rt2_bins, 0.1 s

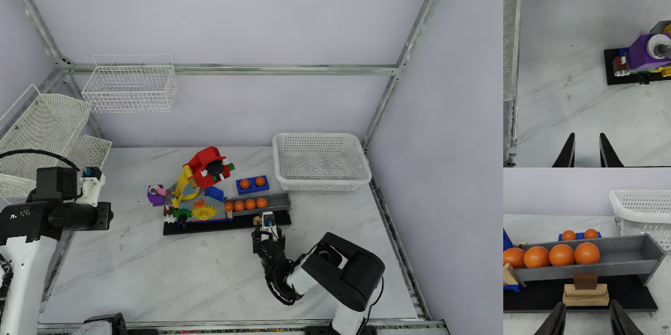R 324 -105 76, 97 8 -25, 9 -100 2, 42. L 249 324 267, 52 -1 -85, 0 -100 1, 21. Camera -120 -41 891, 65 -2 -76, -2 -100 1

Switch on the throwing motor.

0 128 128 128 128 128 128 139 128 128 128 128 128 128 198
